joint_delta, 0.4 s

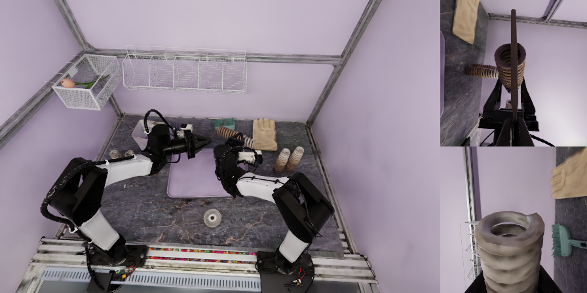R joints 43 98 51 37 62 98, 409 -129 221, 94 -34 -8, -8 2 -100, 46. L joints -25 98 54 37 43 -90, 380 -1 235, 36 -93 -9, 12 -5 99, 5. Camera -107 -62 824, 62 1 -79, 4 -100 1

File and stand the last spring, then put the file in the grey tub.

R500500500500500500454 L500393393498514499495
